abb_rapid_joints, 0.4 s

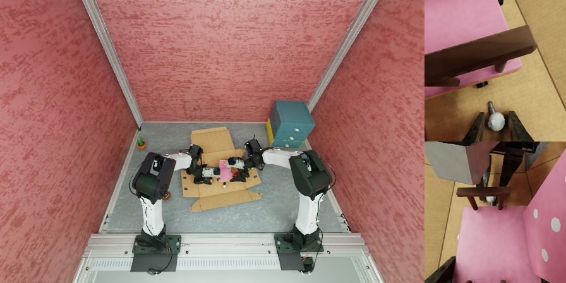R joints 24 115 69 -26 -48 -67, 320 -30 52, -11 76 -64, 99 15 0, 78. L joints -22 110 62 -30 34 73, 295 81 17, -8 -58 -81, -99 15 -1, 29. Camera -130 85 869, 64 -2 -77, -1 -100 2
T_ROB_R: MoveAbsJ [23.6,114.5,69.3,-26.3,-48.5,-66.6], vmax, fine, tool0;
T_ROB_R: g_MoveTo 77.9;
T_ROB_L: MoveAbsJ [-22.1,110.2,61.7,-30.4,34.0,72.8], vmax, fine, tool0;
T_ROB_L: g_MoveTo 29.2;

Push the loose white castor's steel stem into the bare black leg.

T_ROB_R: g_MoveTo 72.4;
T_ROB_L: MoveAbsJ [-22.1,110.2,61.4,-30.1,34.3,72.7], vmax, fine, tool0;
T_ROB_L: g_MoveTo 20.2;
